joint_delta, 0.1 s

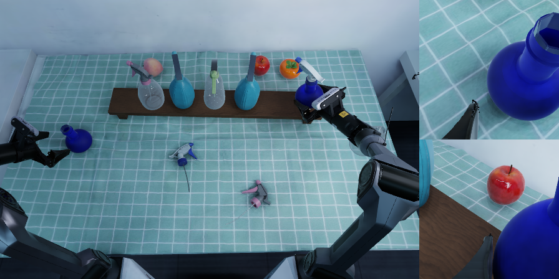R joints -24 119 -69 -74 -51 30, 518 -338 137, 85 44 -31, 51 -83 23, 83. L joints 50 115 -80 -50 68 108, 371 487 103, 55 -42 -72, -60 -80 0, 98. Camera 22 -18 857, 43 1 -90, -1 -100 -2

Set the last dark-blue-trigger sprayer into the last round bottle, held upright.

R488534479521463532460 L500500500500500500501
